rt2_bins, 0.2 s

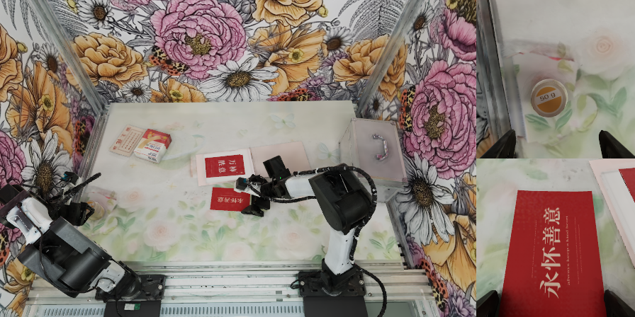R 289 -52 13, 6 71 -70, 100 -9 0, 95. L 218 474 120, 47 -12 -88, -21 -98 2, 70. Camera -150 -13 966, 54 -1 -84, -2 -100 0

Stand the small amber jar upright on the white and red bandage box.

0 128 128 128 128 128 128 0 127 129 123 128 128 130 69
